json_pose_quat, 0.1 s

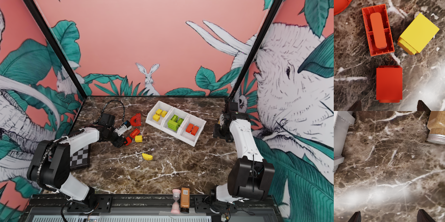R 298 -355 163, 23 -5 -97, -18 -98 1, 55. L 330 195 60, 30 -32 -90, -72 -69 1, 55. Camera -118 -61 887, 63 -1 -77, 0 -100 1
{"right": {"position": [0.298, -0.355, 0.163], "rotation": [0.014, 0.989, -0.089, 0.116], "gripper": 0.055}, "left": {"position": [0.330, 0.195, 0.060], "rotation": [0.091, 0.897, -0.380, 0.205], "gripper": 0.055}}

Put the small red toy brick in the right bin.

{"right": {"rotation": [0.014, 0.989, -0.089, 0.117]}, "left": {"position": [0.344, 0.182, 0.030], "rotation": [0.086, 0.897, -0.384, 0.202]}}
